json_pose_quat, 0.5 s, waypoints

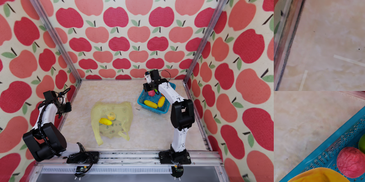R 488 -142 185, 56 28 -78, 40 -92 -4, 62. L 299 464 152, 46 15 -88, 29 -96 -1, 28. Camera -129 -59 879, 64 1 -77, 0 -100 -1
{"right": {"position": [0.488, -0.142, 0.185], "rotation": [0.084, -0.925, -0.187, -0.321], "gripper": 0.062}, "left": {"position": [0.299, 0.464, 0.152], "rotation": [0.042, -0.958, -0.140, -0.245], "gripper": 0.028}}

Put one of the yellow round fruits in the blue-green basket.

{"right": {"position": [0.512, -0.218, 0.141], "rotation": [0.061, -0.926, -0.174, -0.330], "gripper": 0.057}, "left": {"rotation": [0.042, -0.959, -0.139, -0.245]}}
